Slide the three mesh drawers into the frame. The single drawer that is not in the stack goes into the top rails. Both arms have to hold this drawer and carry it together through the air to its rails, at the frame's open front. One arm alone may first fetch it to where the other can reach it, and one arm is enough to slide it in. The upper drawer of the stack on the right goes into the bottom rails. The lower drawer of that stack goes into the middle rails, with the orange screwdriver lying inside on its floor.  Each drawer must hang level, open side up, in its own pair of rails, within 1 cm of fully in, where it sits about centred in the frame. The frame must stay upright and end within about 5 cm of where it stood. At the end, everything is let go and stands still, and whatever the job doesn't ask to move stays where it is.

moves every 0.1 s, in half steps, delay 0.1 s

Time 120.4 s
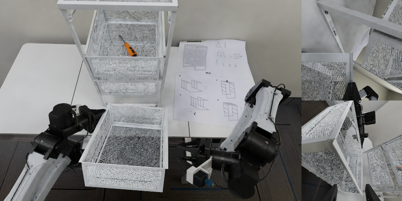C560 R527640289409532527495427568044 L457670339562543565505414551003

R498506504537508516500 L500514494494500502498
R500502506527506514500 L498514494494498502498
R500496508517506511500 L498514496494498502498
R500494508510506509500 L496514496494498502498
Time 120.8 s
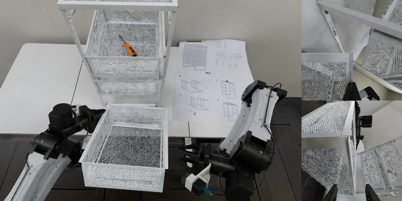C560 R527642288408523532499417556044 L457670339562543565505414551003

R502496508508504506500 L496514496494498502498
R502500508506504504500 L496514496494498502498
R502502508506504504500 L496514496494498502498
R502500506504504502500 L496514496494498502498
